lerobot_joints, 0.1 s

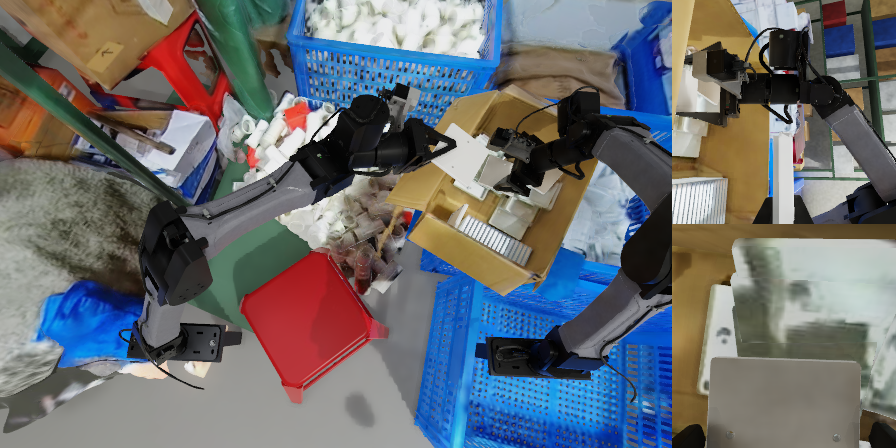R joints -2 117 88 -51 -22 -69, 424 -351 67, 17 37 -91, 92 -38 2, 91. L joints -50 126 110 5 27 -75, 358 -148 280, 21 -96 -19, -12 -22 97, 9. Camera 37 25 803, 31 3 -95, 4 -100 -2
{"right_j1.pos": -2.4, "right_j2.pos": 116.9, "right_j3.pos": 87.8, "right_j4.pos": -50.9, "right_j5.pos": -21.6, "right_j6.pos": -68.7, "right_grip.pos": 99, "left_j1.pos": -50.1, "left_j2.pos": 126.3, "left_j3.pos": 109.9, "left_j4.pos": 4.9, "left_j5.pos": 26.9, "left_j6.pos": -75.5, "left_grip.pos": 10}

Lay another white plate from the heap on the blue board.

{"right_j1.pos": -2.0, "right_j2.pos": 117.7, "right_j3.pos": 87.4, "right_j4.pos": -50.4, "right_j5.pos": -21.5, "right_j6.pos": -68.6, "right_grip.pos": 100, "left_j1.pos": -50.1, "left_j2.pos": 126.3, "left_j3.pos": 109.9, "left_j4.pos": 4.9, "left_j5.pos": 26.9, "left_j6.pos": -75.5, "left_grip.pos": 0}
